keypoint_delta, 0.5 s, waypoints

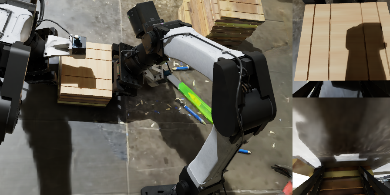R 223 957 463, -35 94 -5, 4 -4 -100, 80. L 82 932 462, 57 82 3, 3 2 -100, 77. Camera 972, 29 87 39, 95 -31 0

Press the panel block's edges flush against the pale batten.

R515497500499497502498503511 L485494487507492490507498499
